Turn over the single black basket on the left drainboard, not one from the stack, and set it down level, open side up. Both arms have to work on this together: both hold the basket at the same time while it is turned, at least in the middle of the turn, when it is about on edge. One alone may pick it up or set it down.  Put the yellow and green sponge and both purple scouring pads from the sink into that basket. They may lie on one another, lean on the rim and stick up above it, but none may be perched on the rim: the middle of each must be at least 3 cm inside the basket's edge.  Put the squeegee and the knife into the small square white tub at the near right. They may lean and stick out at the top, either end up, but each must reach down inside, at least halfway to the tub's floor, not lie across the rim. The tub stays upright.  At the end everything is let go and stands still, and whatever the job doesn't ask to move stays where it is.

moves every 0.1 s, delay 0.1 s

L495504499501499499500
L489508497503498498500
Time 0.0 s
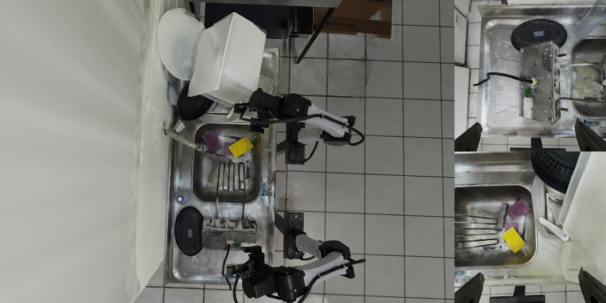C586 R524761300451587504507499600092 L518761162450586501502500600092

L479517495505496496500
L470522493507494495500
L470522492508493496500
L469522492509493496493
L468521492510492496493
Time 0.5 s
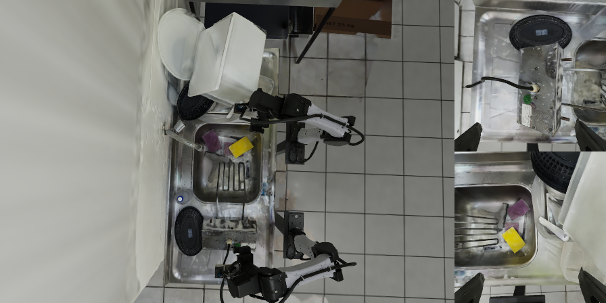C586 R524761300451587504507499600092 L509769160457590503497495600091

L465522492511492496500
L471513494508493499500
L470507493508493501500
L467505492508492501500
L460511490509492500500
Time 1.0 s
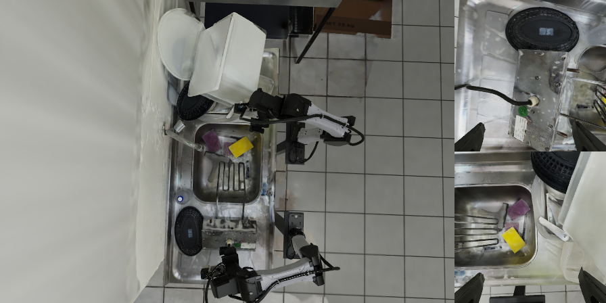C586 R524761300451587504507499600092 L499781158466593509488486598086

L468509492507493500500
L468509492508493500493
L465507491508492501493
L461512489509492499500
L471511492508493499500
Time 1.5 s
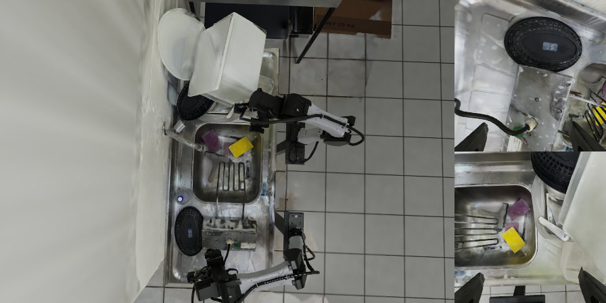C586 R524761300451587504507499600092 L487789155470594515479478595080

L472513493508493499500
L470512493508492499500
L464517492509492498500
L473515493508493498500
L477520496507493498495
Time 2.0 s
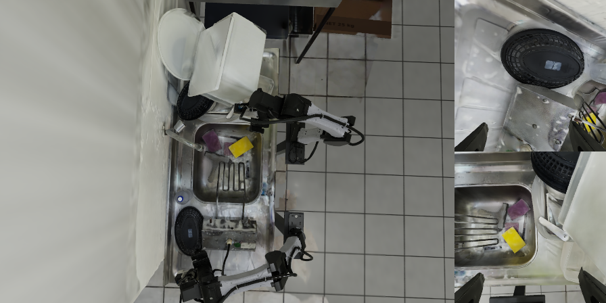C586 R524761300451587504507499600092 L475799153476595521470472591080

L478521498507493499495
L474525499508493499500
L477521500507494500500
L481519502505495501500
L484514503504496503500
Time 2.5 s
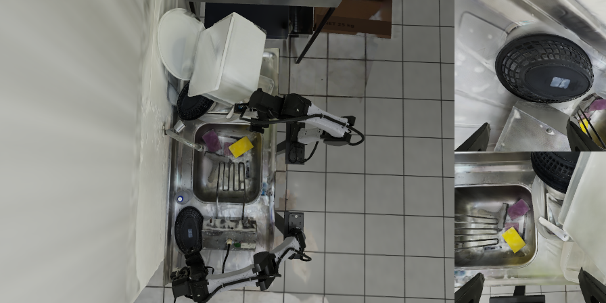C586 R524761300451587504507499600092 L469811153481594526461468586075

L487514505504497502500
L493520507505497499500
L494521507504498498500
L495519506504498498500
L496513505503499499500
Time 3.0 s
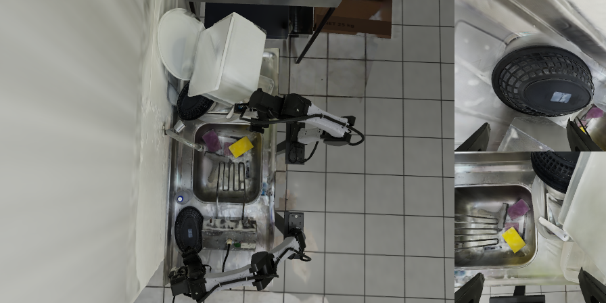C586 R524761300451587504507499600092 L466816153478594527458465584075

L496511505503499499500
L495511506503499499500
L494513507503499499500
L494514507503499500500
L494512507503500500500
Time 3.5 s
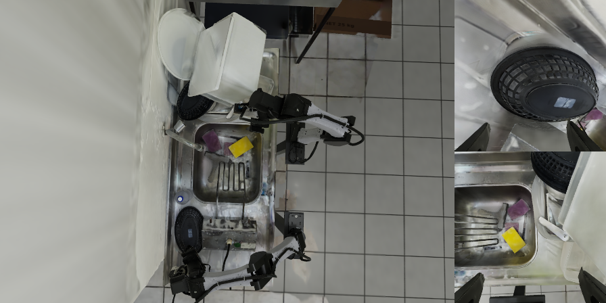C586 R524761300451587504507499600092 L465819153478593528456465583075

L497509507503500499500
L497507506
L496505506
L497504506
L497504506
L496504506
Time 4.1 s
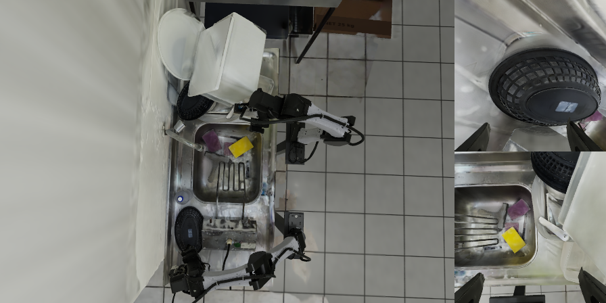C586 R524761300451587504507499600092 L465821154479593529456465582075

L497504505
L497502502
L497498500
L498498499
L498498499
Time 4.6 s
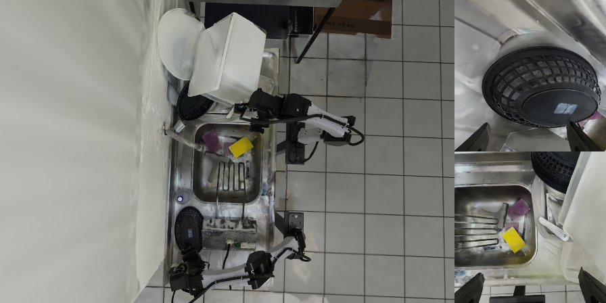C586 R524761300451587504507499600092 L464822155480593531456463582075

L498498499
L499498499
L499498499
L499498499
L499498499
L499498499
L499498499
L499498499
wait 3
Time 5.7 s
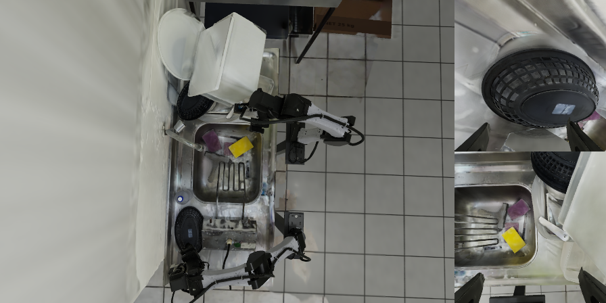C586 R524761300451587504507499600092 L464821155479593531456463582075

hold
L502504499
L503508498
L507516498
L513524499
L515523500
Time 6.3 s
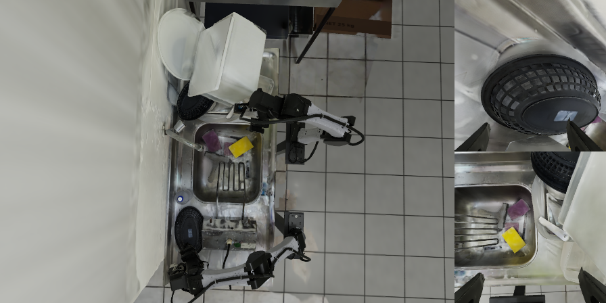C586 R524761300451587504507499600092 L463827155478593531456463582075

L512516499500501499500
L510510499
L510507498
L510507493
L510506487
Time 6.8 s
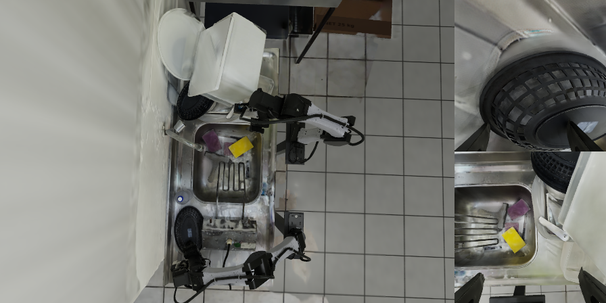C586 R524761300451587504507499600092 L464831156477592532457461582075

L508506478
L506506471
L502506466498500499500
L501506466
L502506467
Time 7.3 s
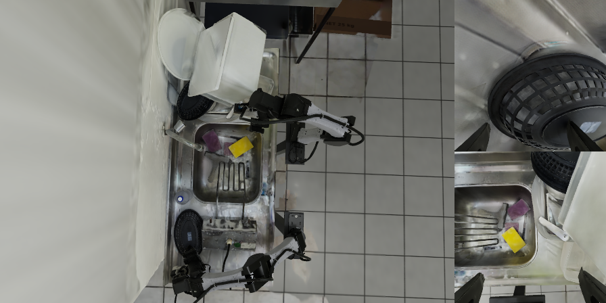C586 R524761300451587504507499600092 L464831149477592532457461582075

L501506468
L501506468498501500500
L501506468
L502506471
L502506475
